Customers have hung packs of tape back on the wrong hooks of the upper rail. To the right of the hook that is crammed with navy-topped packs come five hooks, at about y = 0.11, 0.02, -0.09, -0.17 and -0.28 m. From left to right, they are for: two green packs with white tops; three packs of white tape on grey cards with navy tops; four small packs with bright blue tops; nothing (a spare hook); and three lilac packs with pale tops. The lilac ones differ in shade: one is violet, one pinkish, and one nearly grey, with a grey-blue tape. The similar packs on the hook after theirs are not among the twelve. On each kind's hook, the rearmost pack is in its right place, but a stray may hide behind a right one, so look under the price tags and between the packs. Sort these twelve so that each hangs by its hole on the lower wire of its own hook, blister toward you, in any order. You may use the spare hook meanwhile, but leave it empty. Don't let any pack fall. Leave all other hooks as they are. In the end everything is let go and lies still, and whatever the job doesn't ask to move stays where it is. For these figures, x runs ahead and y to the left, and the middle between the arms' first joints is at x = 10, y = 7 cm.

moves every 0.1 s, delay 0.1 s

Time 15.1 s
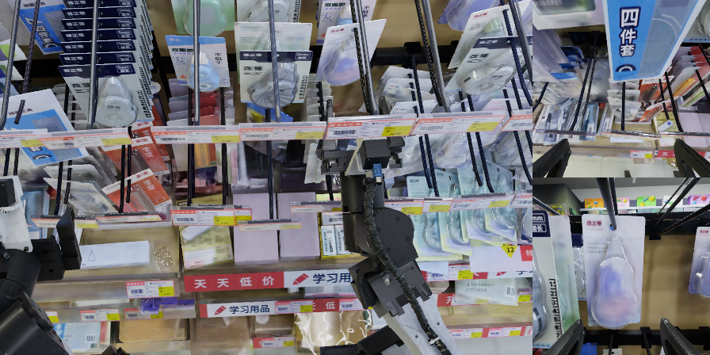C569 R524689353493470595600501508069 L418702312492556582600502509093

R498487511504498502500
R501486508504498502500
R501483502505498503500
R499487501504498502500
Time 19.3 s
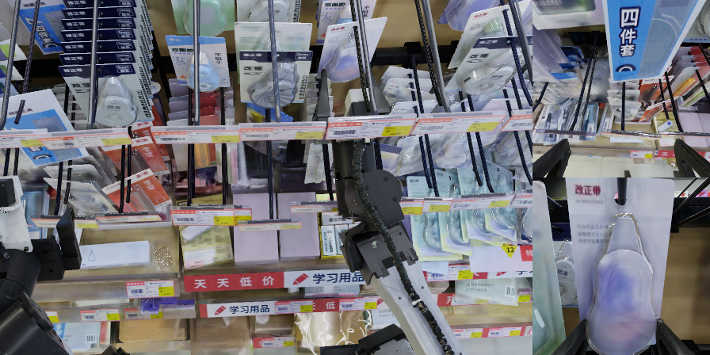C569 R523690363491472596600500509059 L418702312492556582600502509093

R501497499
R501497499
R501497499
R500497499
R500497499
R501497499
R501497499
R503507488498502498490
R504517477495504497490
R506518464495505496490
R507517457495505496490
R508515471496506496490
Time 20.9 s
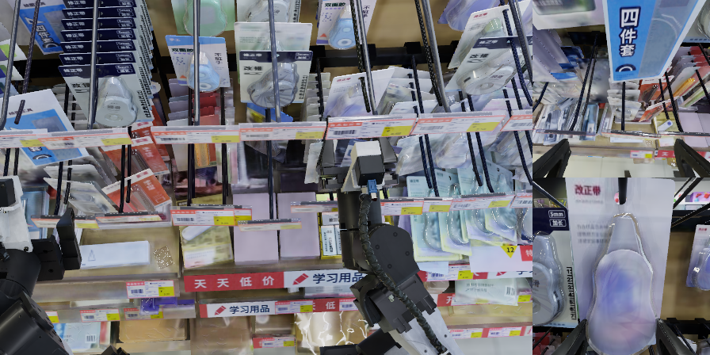C569 R524690343492472596600500508059 L418702312492556582600502509093

R508503471498505495490
R506504474498504495490
R506510481497499495490
R505516486496494495490
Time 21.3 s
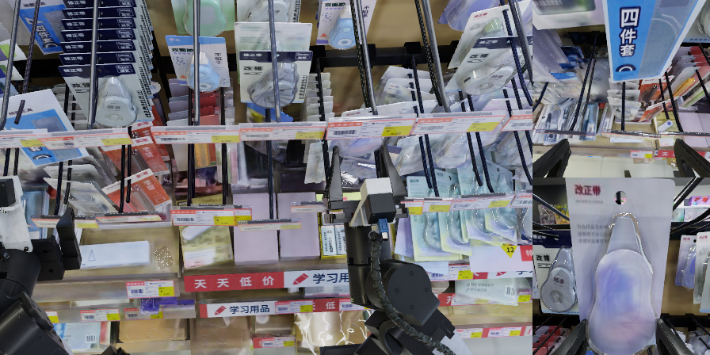C569 R526687332491470595600501510059 L418702312492556582600502509093

R516515491496492497490
R521512495496489499490
R522509498496490499490
R512506498497487500490
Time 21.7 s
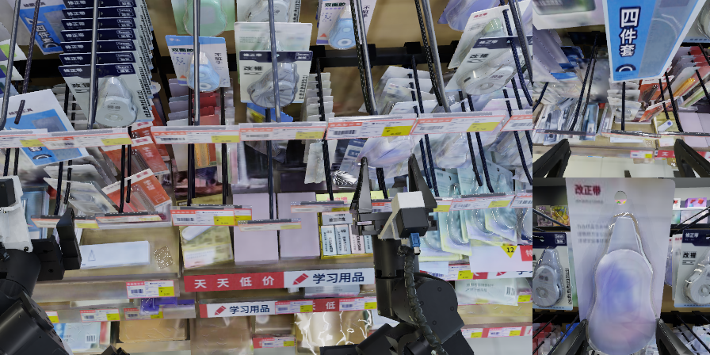C569 R537688329494469595600500506059 L418702312492556582600502509093

R495507498497484500490
R489507501497485500490
R490504501498488500490
R498501502500494500490
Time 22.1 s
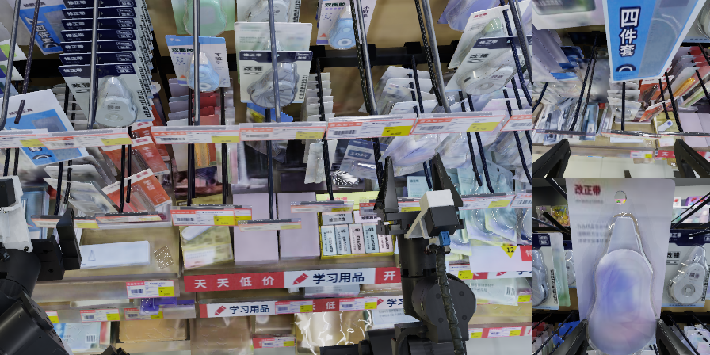C569 R542688329490470595599501511059 L418702312492556582600502509093

R502500502500497500490
R502499503
R502499503501498499490
R502498504501500499490
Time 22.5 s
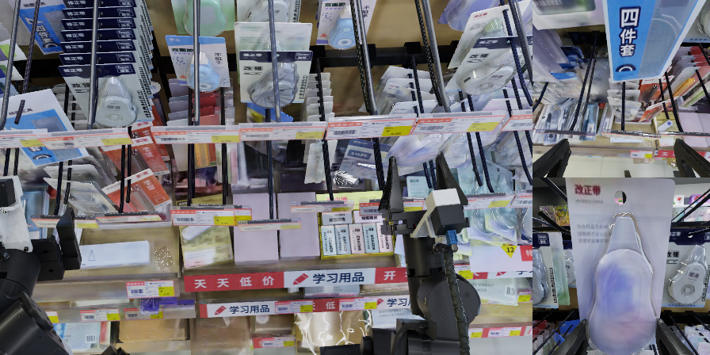C569 R545688330490470595599501511059 L418702312492556582600502509093

R502497505501502499490
R504498506501503500490
R504498504501503500490
R505498502501504500490
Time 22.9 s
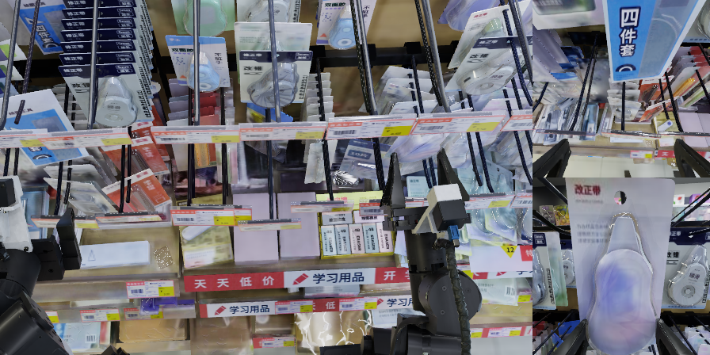C569 R545688331489471595599501512059 L418702312492556582600502509093

R504498501501503499490
R503498501501503499490
R503498501501502499490
R503498501501502499490
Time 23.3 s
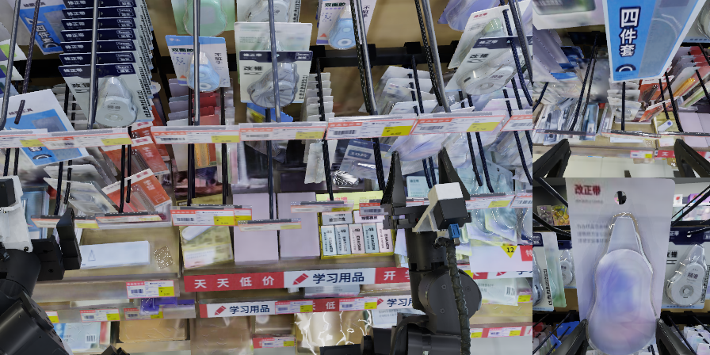C569 R545688331490470595599502511059 L418702312492556582600502509093

R503498501
R502498501
R502498501
R502498500
R501499501
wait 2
